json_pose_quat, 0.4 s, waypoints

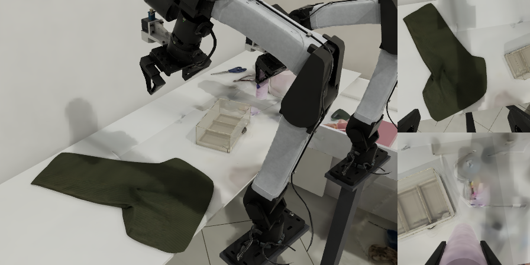R 351 -175 165, 47 1 -88, 3 -100 1, 37. L 275 246 319, 47 0 -88, 1 -100 0, 95. Camera -328 689 687, 62 -55 -56, -66 -75 0
{"right": {"position": [0.351, -0.175, 0.165], "rotation": [0.000, 0.971, 0.013, 0.240], "gripper": 0.037}, "left": {"position": [0.275, 0.246, 0.319], "rotation": [0.000, 0.970, 0.007, 0.244], "gripper": 0.095}}

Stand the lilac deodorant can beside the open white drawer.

{"right": {"position": [0.327, -0.266, 0.158], "rotation": [-0.002, 0.968, 0.001, 0.250], "gripper": 0.026}}
